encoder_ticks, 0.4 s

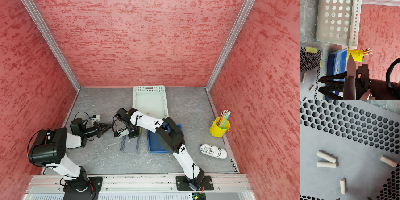R joints 52 129 106 -64 0 -55, 275 49 34, 4 4 -100, 96 29 5, 25. L joints 10 95 22 46 73 -65, 305 194 103, 42 -90 -14, 7 -12 99, 10. Camera -133 -58 888, 64 -1 -77, -1 -100 0
2643,3519,3254,1323,2052,1428,25,2160,3131,2297,2574,2877,1310,10

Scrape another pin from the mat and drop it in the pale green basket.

2649,3528,3255,1306,2049,1435,25,2160,3131,2297,2574,2877,1310,0
